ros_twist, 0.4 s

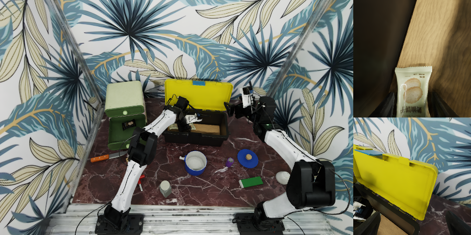R 486 -229 277, 88 41 -25, 42 -91 0, 89. L 494 -12 48, 23 -40 -89, -97 -20 -16, 49. Camera -102 68 904, 61 -2 -79, -1 -100 1

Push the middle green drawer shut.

right_twist: {linear: {x: 0.000, y: 0.000, z: 0.000}, angular: {x: 0.00, y: 0.00, z: 0.00}}
right_gripper: {position: 0.089}
left_twist: {linear: {x: -0.005, y: 0.002, z: 0.108}, angular: {x: -0.06, y: -0.05, z: 0.07}}
left_gripper: {position: 0.050}
